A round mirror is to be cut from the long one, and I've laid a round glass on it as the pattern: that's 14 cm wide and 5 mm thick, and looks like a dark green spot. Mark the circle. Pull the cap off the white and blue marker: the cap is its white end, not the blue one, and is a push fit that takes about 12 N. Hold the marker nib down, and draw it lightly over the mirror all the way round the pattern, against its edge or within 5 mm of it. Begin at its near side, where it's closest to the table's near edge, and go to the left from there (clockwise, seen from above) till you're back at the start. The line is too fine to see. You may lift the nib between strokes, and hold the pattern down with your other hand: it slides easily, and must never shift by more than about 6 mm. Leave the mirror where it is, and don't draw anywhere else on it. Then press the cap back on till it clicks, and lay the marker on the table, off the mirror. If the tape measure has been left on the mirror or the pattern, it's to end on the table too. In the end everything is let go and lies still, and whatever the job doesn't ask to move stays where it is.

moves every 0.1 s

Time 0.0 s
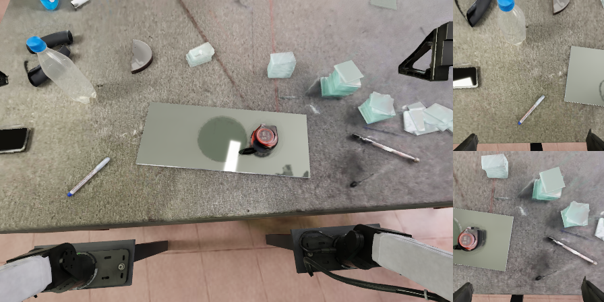C569 R582565310496588547600501507092 L412566302500589546600498504092

R494506500498501500500
R489512500497502500500
R480521500494504501500
R475525501494507501500
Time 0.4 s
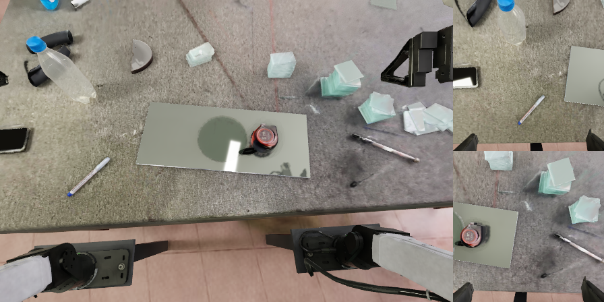C569 R577570310495591542600502508092 L412566302500589546600498504092

R476524501494508500500
R477524500494510500500
R476525501493511500500
R474529502492511500500
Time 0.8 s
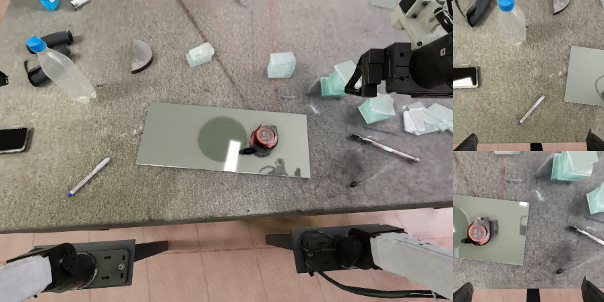C569 R567579310497594534600503503092 L412566302500589546600498504092

R484520502495510500500
R484520502495510500500
R479522502495509500500
R472529502493509501500
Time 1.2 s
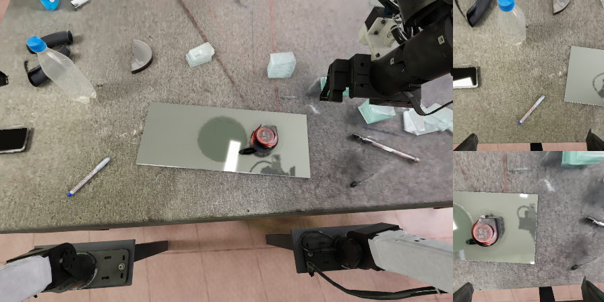C569 R560587310498596526600503496092 L412566302500589546600498504092

R482522502495508500500
R482520502495509500500
R478522502495508500500
R472529502493508500500
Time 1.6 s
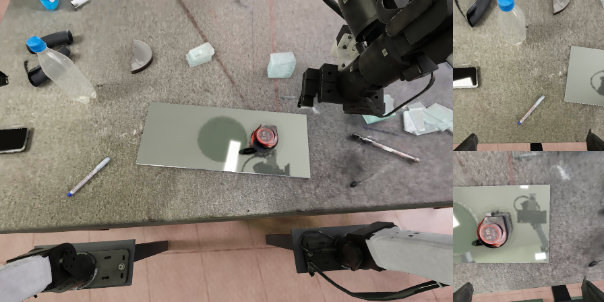C569 R552595310499598519599503490092 L412566302500589546600498504092

R481522501494507500500
R481521501495508500500
R476522501495508501500
R470529501492508501500
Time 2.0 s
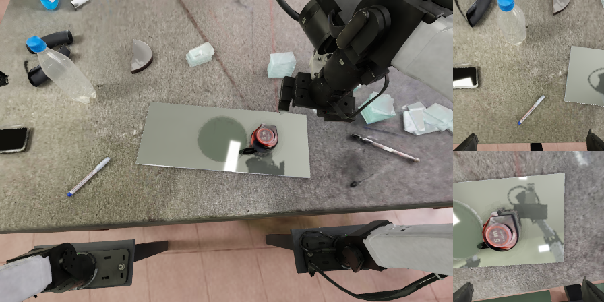C569 R545603311501599512599501484092 L412566302500589546600498504092

R479523500493506501500
R478523500494507502500
R476522500495506502500
R473526499494506502500
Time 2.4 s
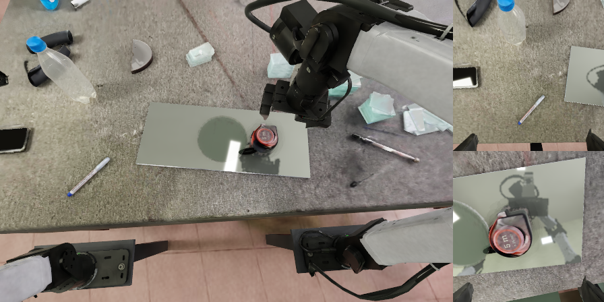C569 R538612311502600505598499478092 L412566302500589546600498504092

R480521498494505502500
R485518498496504502500
R489516499498503502500
R490517498498502501500
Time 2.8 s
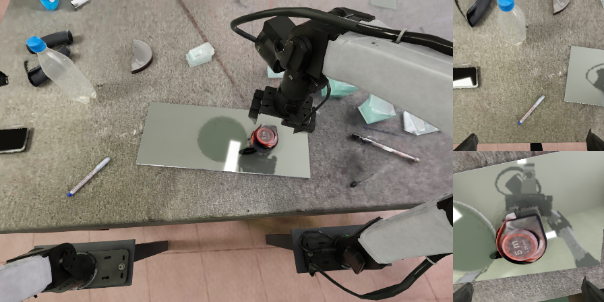C569 R534618311500600501597500474092 L412566302500589546600498504092

R492516497497502500500
R493513498
R493511498
R494510498
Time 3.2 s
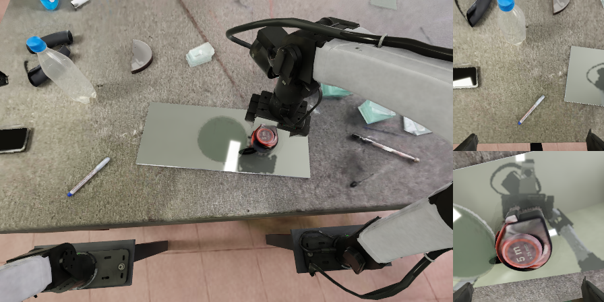C569 R533621311501600500596499473092 L412566302500589546600498504092

R495511498
R496512498
R497510498
R497506498
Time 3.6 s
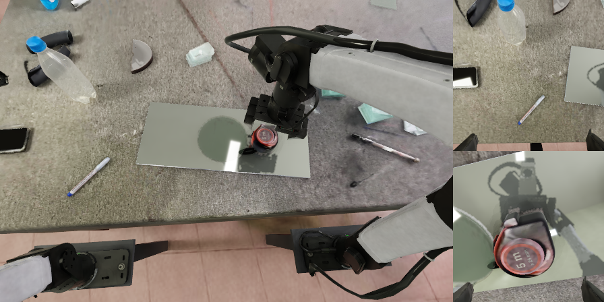C569 R533624311501600500596499473092 L412566302500589546600498504092

R496504498
R496503499
R496503499
R496503499
R496503499
R496503499
R497502499
R498501499
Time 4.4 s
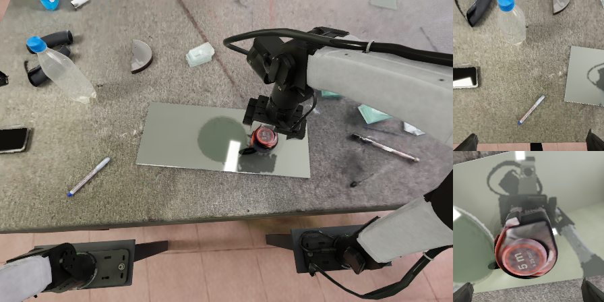C569 R532625311501600499596499473092 L412566302500589546600498504092

hold
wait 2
R500503500
R499506501
R499511502
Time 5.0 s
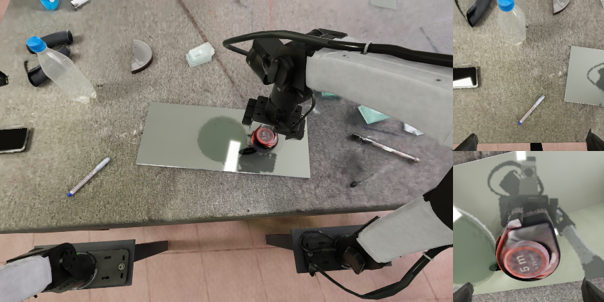C569 R532626311500600500596500473092 L412566302500589546600498504092

R500515502
R501518501
R501517500
R501511500
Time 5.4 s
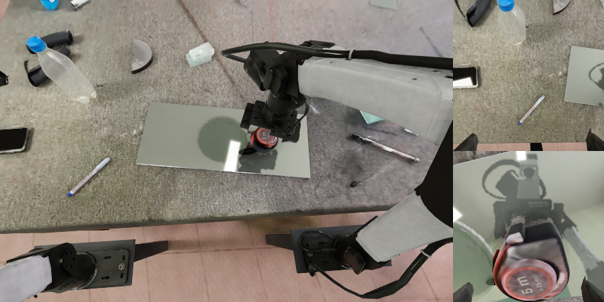C569 R531632311500600499596500473092 L412567302500589546600498504092

R501509499
R501508500
R501509500
R502509499
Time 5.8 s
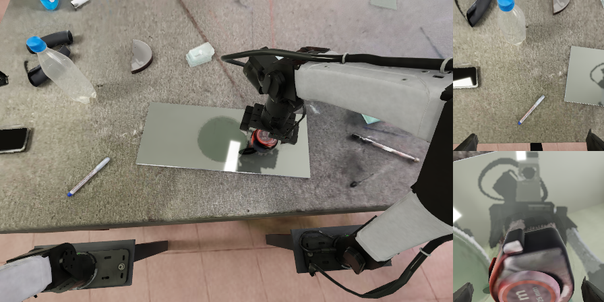C569 R531635311500600499596500473092 L412566302500589546600498504092

R502508499
R501508499
R501506500
R501503500
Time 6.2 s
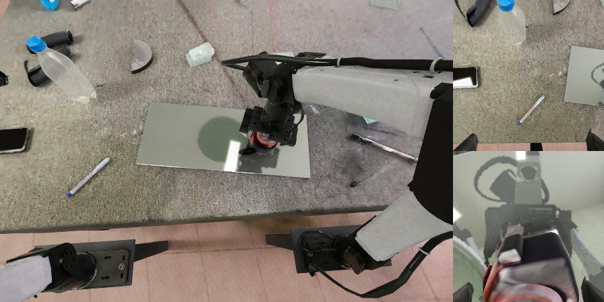C569 R531637311500600499596499473092 L412567302500589546600498504092

hold
hold
hold
R501500501500500500484
R501500501500500500484
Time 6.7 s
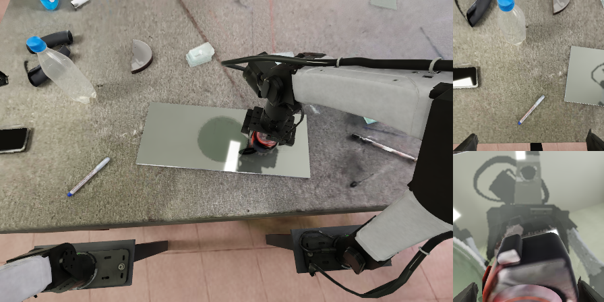C569 R531637311500600499596499473080 L412567302500589546600498504092

R501500500500500500484
R501500501500500500491
R501500501500500500495
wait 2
R501500501500500500488
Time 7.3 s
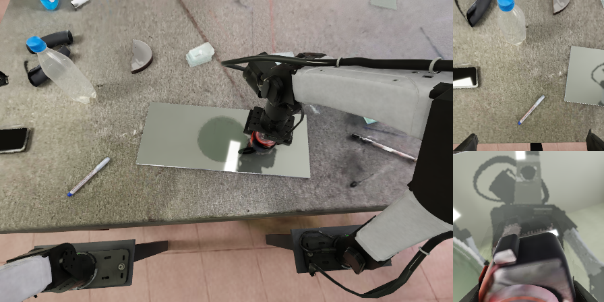C569 R532637311500600499596499473072 L412567302500589546600498504092

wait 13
R499498501500500501490
R498495502501500501490
R497490505503500502490
R495484507505500503490
R496478509506499504490
R497471510507499505490
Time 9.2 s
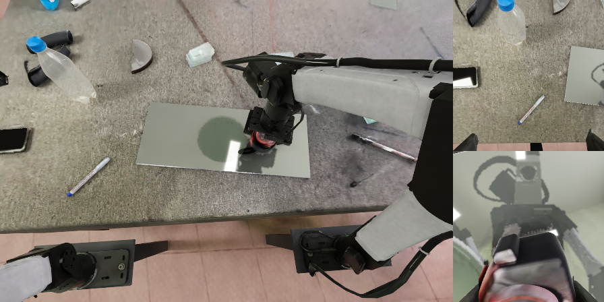C569 R531637311500600499596499474072 L412567302500589546600498504092

R509464506505497504490
R520458502504495502490
R531460502504493502490
R535467503505490502490
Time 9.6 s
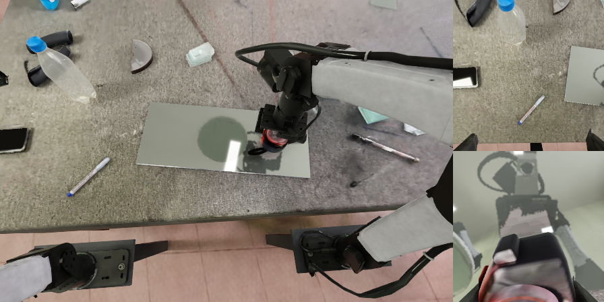C569 R539630310500600496597499478072 L412567302500589546600498504092

R536474500504489501490
R540483494502487500490
R542487492503486501490
R543489493503486501490
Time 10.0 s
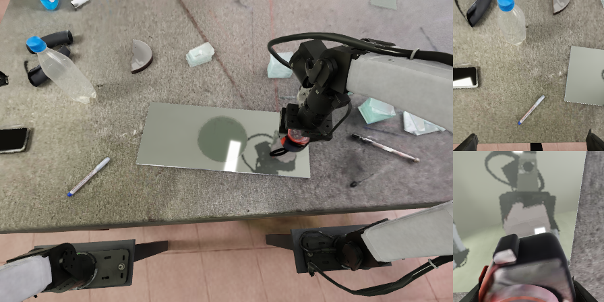C569 R552628308500600495599499487072 L412567302500589546600498504092

R543488494504485501490
R542489495504484501490
R542490494504484501490
R541494494504484500490
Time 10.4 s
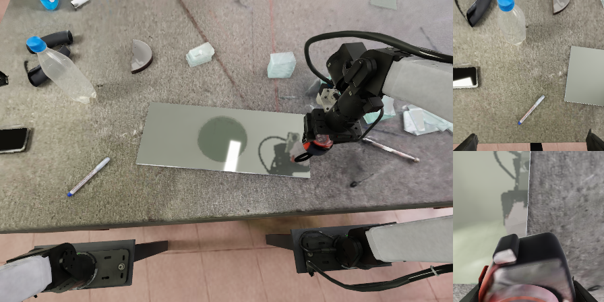C569 R567628306499600494600501499072 L412567302500589546600498504092

R540497494505484500490
R531497496505487500490
R525502497505490500490
R519506500505493500490
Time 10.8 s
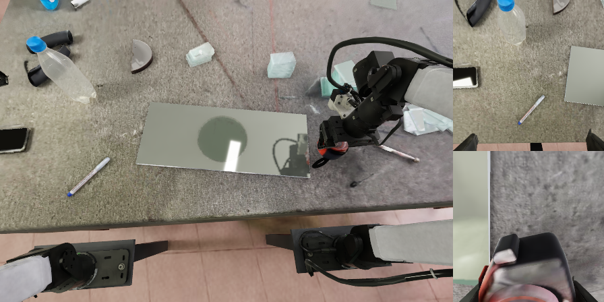C569 R577631305499600496600502509072 L412567302500589546600498504092

R516508499504495499490
R512507498503497499490
R509507498502498499490
R507507498
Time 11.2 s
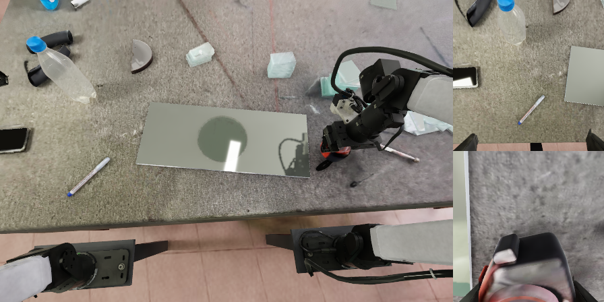C569 R580635304499600498599502513072 L412567302500589546600498504092

R506506498
R504505499
R504505499
R503505500
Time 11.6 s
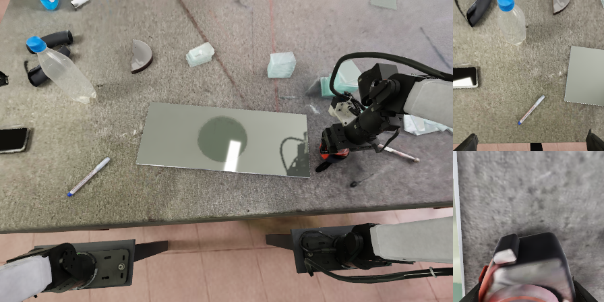C569 R581638304499600498599502514072 L412567302500589546600498504092

R503504499
R503504498
R503503498
R503503498
R503503498
R503503498
R503503498
R503503498
R503503498
R503503498
R503503498
R503503498
R503503498
R503503498
R503503498
R503503498500501499516
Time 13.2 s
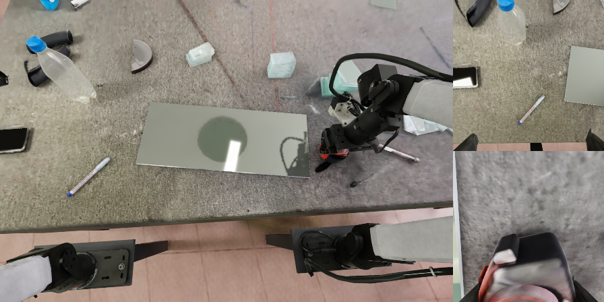C569 R581638305499600498599502514074 L412567302500589546600498504092

R503503498500501499516
R503502497500501499511
R503501497
R503500497
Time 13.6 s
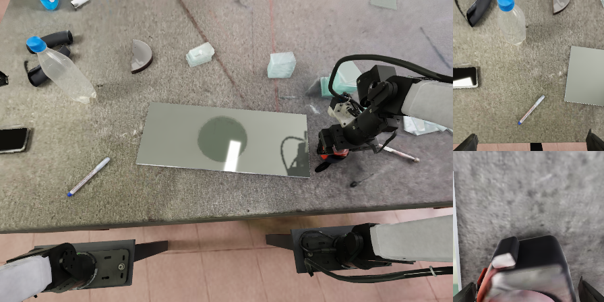C569 R581639305499600498599502514086 L412567302500589546600498504092

R503500497
R503499497500501499505
R503497497500501499505
R503487498
R503477498
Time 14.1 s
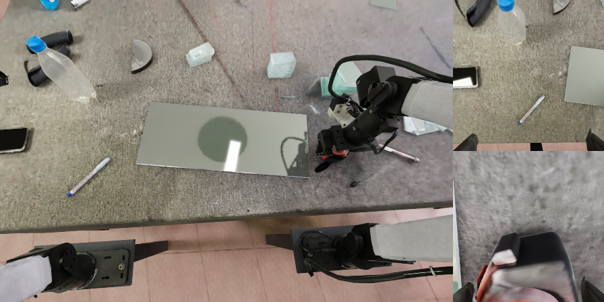C569 R581639303498600495599502514091 L412567302500589546600498504092

R502462501503501499500 L500501500500500500495
R502450509507500498500 L500502500500501500495
R494450506511496497478 L501507498498503501467
R487457499513491496479 L502513497497504501470
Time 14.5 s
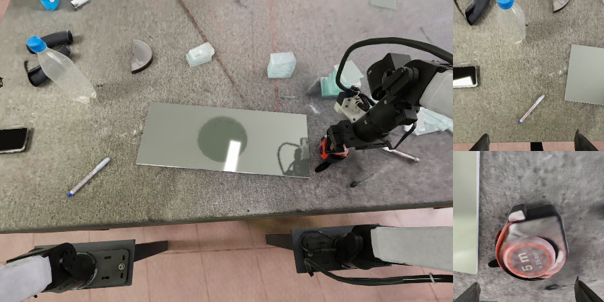C569 R580627301499600496599502516075 L412568301500590544600498503064

R478468488513486495476 L503518496496507502465
R473476480513483494486 L503520496496508502478
R480487479508487495493 L503514496498507502490
R481489477508488494500 L503514495498508503500
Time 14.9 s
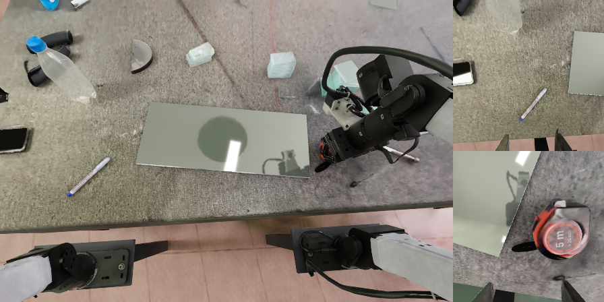C569 R570620296502600509594495534056 L412575300502592538600499498037

R479489475509487493500 L504515495497509503500
R482490478508489494500 L504513495498509502500
R482489478509490495500 L504515496497509503500
R480490476509489494500 L505517495497510503500
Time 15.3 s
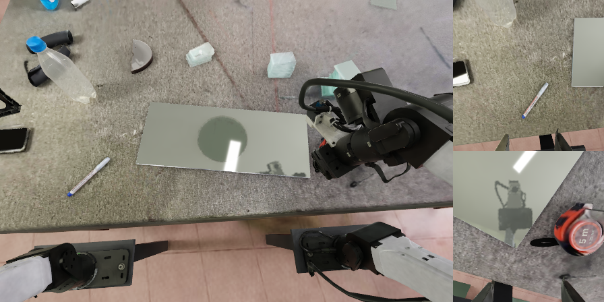C569 R562617289504598518585487552056 L413581299503594534600500490037

R484491479508492495500 L505514496498508502500
R484490480510493495500 L504514495498509503500
R482490478511491494500 L504516495497509503500
R486491481510493496500 L504514496497508503500
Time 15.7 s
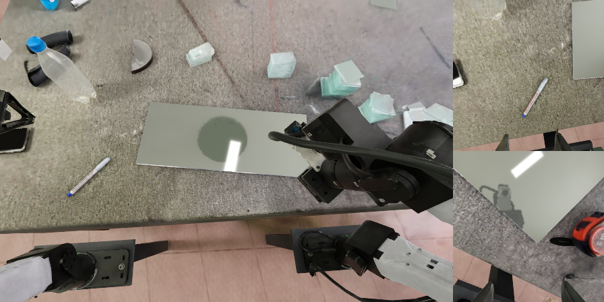C569 R553615281505597526573479565056 L415587297505596529598500482037

R486490483511494496500 L503515496497508503500
R483490480512492495500 L503517496497509503500
R485490484511494497500 L502516496497508503500
R483488487512495498500 L503516496497509503500
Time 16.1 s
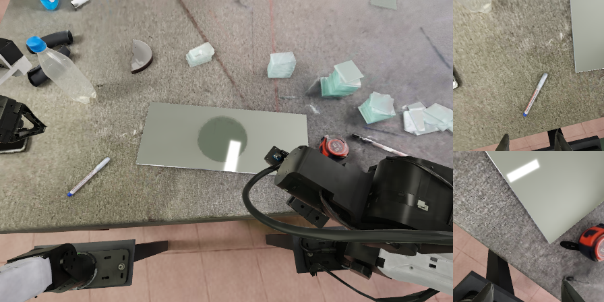C569 R546613273505594533559470575056 L415592296505597525597501475037

R479485486513493498500 L503518496496509503500
R480484489512494500500 L503516496496508503500
R475480490513494502500 L502518496496509503500
R472479487514492502500 L502521496496509503500
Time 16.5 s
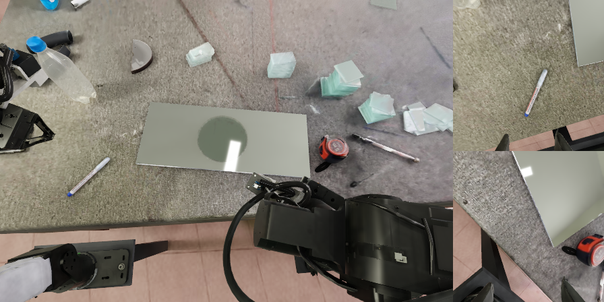C569 R539612266505591542545461580056 L416598295505598521595502468037

R475481489512493502500 L502519496495508503500
R474481488513492503500 L503519496495509503500
R471479486513490503500 L503521497495509503500
R474481488511491504500 L502520496495508503500
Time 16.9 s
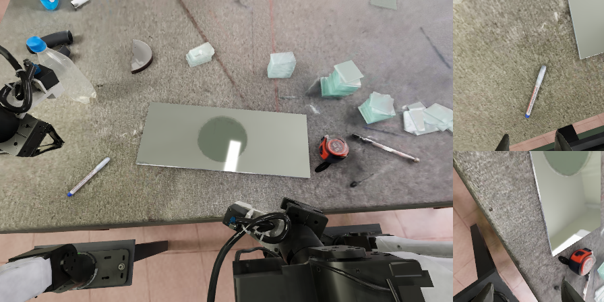C569 R530609259501587550530452582056 L417603294505599516592502460037

R473480487511491503500 L502521496494508503500
R470479484512488502500 L502522496494509503500
R472481487510490503500 L502520496494508502500
R472481486511489503500 L502521495494508502500
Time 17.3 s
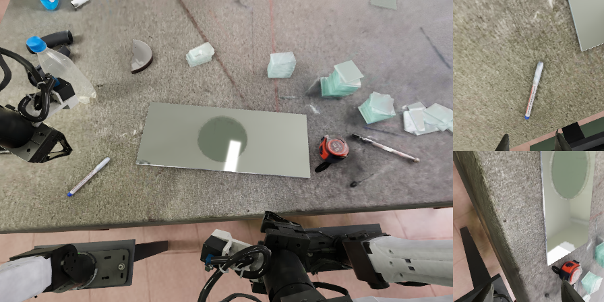C569 R522607253497582557516444582056 L418609293504599511589501454037

R469478483511486503500 L503523496494509503500
R472481485510488503500 L503520496495508503500
R472480485510487502500 L502521495494508503500
R469479482511484501500 L502522495494509503500
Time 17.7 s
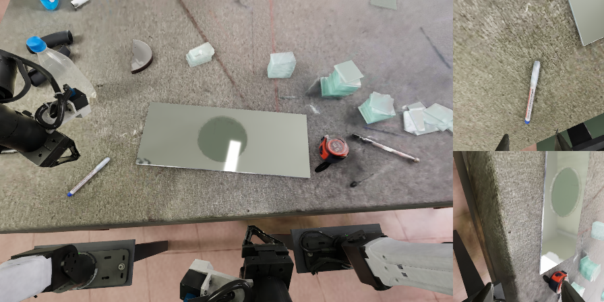C569 R514604246490578562502438578056 L419615292503600506585501447037

R472480484510486502500 L502520495494508502500
R474481486510486501500 L502524495494508502500
R476480488509487501500 L502526497495507502500
R479482490507489502500 L502523496495506502500
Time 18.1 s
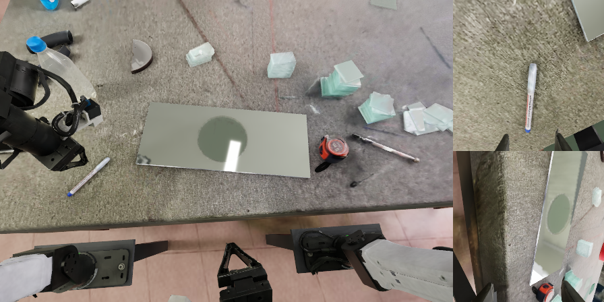C569 R506602240483574565490433573056 L420622291502600501581499441037

R487485495506493502500 L502521496496504502500
R491486498504496503500 L502519498498503501500
R493487499504497503500 L502519498498503501500
R494487499503498504500 L501517497497502501500
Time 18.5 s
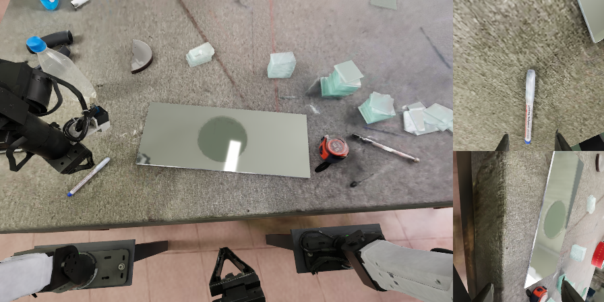C569 R505601239481572566485431571056 L420628291501600500580499440037

R494488499503498504500 L501514497498502501500
R494488499502498504500 L501511497
R495488499502498504500 L501511497
R495488500502499505500 L501512498
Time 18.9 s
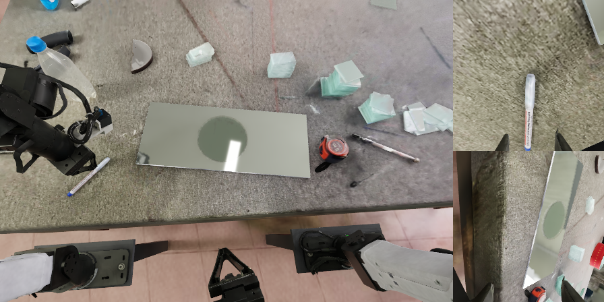C569 R505601239481572567484431570056 L421630291501600501579500439037

R495488500502499505500 L501513498
R495488500502499505500 L502511498
R495488500502499505500 L501508497
R495488500502499505500 L501506497
